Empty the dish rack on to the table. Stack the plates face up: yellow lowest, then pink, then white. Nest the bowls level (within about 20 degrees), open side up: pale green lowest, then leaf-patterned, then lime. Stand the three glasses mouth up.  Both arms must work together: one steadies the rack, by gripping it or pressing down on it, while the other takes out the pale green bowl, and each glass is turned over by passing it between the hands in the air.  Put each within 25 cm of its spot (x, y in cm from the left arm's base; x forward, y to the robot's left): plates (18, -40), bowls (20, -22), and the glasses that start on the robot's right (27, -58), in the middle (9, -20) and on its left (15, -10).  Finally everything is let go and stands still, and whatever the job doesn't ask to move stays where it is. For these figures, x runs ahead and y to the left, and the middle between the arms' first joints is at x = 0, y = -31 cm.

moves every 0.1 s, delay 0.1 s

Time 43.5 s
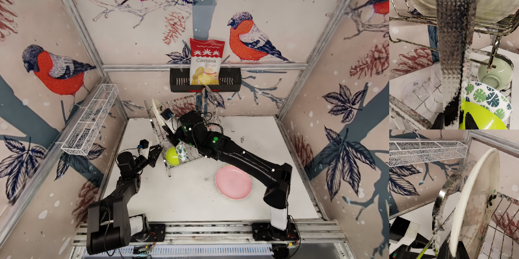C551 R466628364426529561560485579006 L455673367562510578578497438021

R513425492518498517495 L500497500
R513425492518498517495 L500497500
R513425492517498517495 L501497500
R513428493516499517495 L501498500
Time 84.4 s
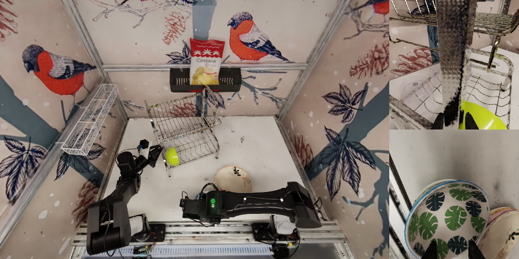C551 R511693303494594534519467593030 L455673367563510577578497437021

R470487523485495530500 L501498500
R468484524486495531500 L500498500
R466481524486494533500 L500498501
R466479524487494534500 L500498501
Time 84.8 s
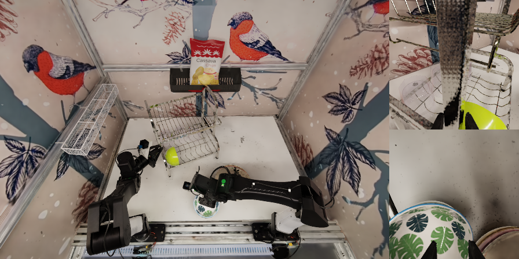C551 R508694314475594523529485595030 L455673367563510577578497437021

R465477524488494535500 L500498500
R464474524488494535500 L500498500
R463472525489494536500 L500497501
R463472526489494536500 L500498500
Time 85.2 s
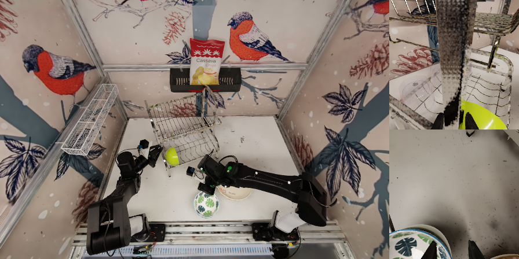C551 R504693325453587513534505594030 L455673367563510577578497437021

R465476525489493535500 L499498501
R466478525489493535500 L500498501
R467475525489494535500 L500498500
R467471526489494536500 L500498500
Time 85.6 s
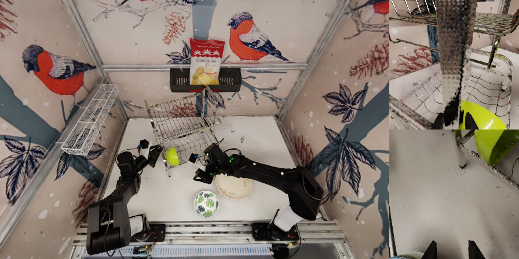C551 R499693337432573505533524591030 L455673367563510577578497437021

R466471528490494535500 L500498500
R466471530492494534500 L501497500
R465472529495494528500 L500498500
R466469527499494524500 L500498501
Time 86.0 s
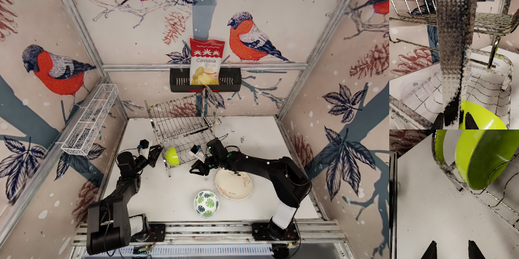C551 R493696347418557498528544585030 L455673367563510577578497437021

R468464524503494520500 L500498501
R476465515505494517500 L500497500
R481470512504494514500 L499497501
R483475510504494511500 L500498500
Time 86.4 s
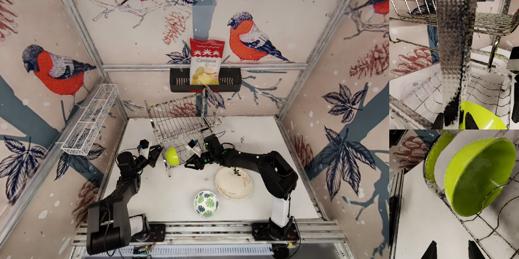C551 R487695354412547497524549584030 L455673367563510577578497437021

R483478512504495510500 L500497500
R485478510504495509500 L500498500
R487479509504495509500 L500498500
R487478508504495509500 L500498500
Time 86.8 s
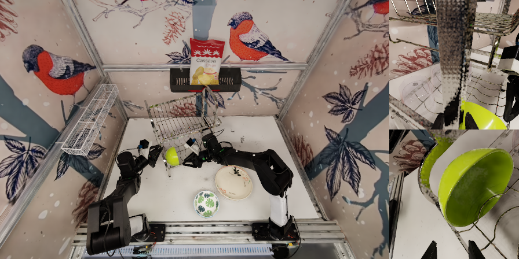C551 R484695357411546497522549584030 L455673367563510577578497437021

R487479508504495509500 L500498500
R487479508504495508500 L500498500
R489478506504495508500 L501497500
R491477504504495508500 L500497500
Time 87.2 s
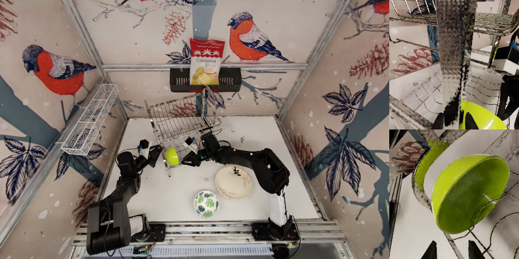C551 R482696359411546497522549584030 L455673367563510577578497437021

R493478501503495508500 L500498500
R493479500503495508500 L500498501
R493479500503495508500 L500498500
R494481501503496507500 L500497500
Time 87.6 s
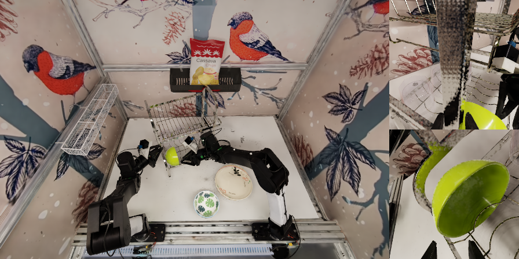C551 R481695359410544496521549585030 L455673367563510577578497437021

R495485501503497505500 L500498500
R497491500502498503500 L501498500
R499496500 L500498500
L500497500
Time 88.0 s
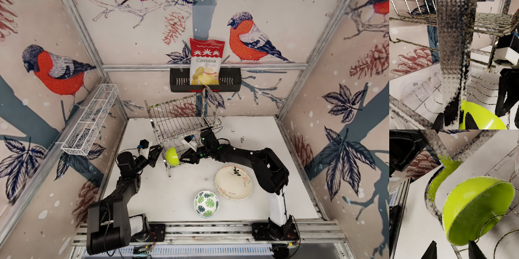C551 R480690360408539494515548586030 L455673367563510577578497437021

L500497501
L500498500
L500498501
R494503499500493502500 L500498501
R487506497500486504500 L500498500
R483509494499484504500 L499498501
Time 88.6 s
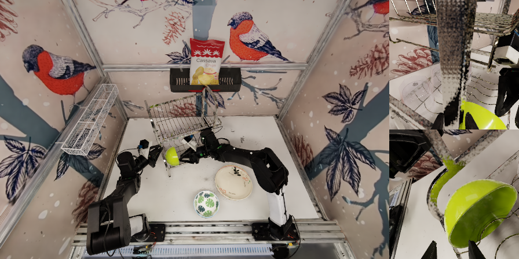C551 R479690360408537492512547587030 L455673367563510577578497437021

R484514489497486502500 L500498501
R485514485496490500500 L500498500
R484512486497494499500 L500498500
R487508486497496498470 L500497501
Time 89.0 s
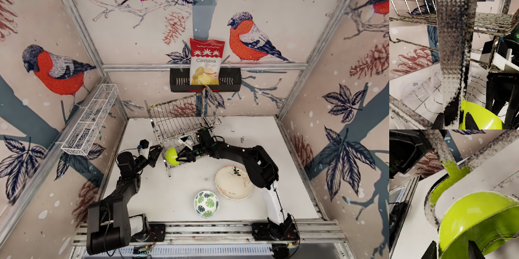C551 R474692361407534482500547588030 L455673367563510577578497437021

R491508488498497498470 L500498500
R496508495499500497488 L500497500
R498508501500502497500 L500497501
R499508503500503497500 L500498501
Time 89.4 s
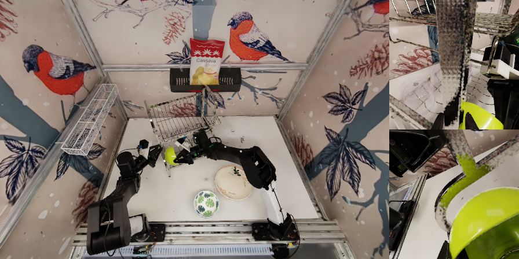C551 R471692357408532476495549587005 L455673367563510577578497437021

R499508503500503497500 L500498501
R499508503500503497496 L500498501
R499508503500503497496 L500497501
R500505503497502501496 L500497501
R501502503495502506496 L500498501
R501500503492501510496 L500497501
R502499503491501512496 L500497501
R502497502490500514496 L500497501
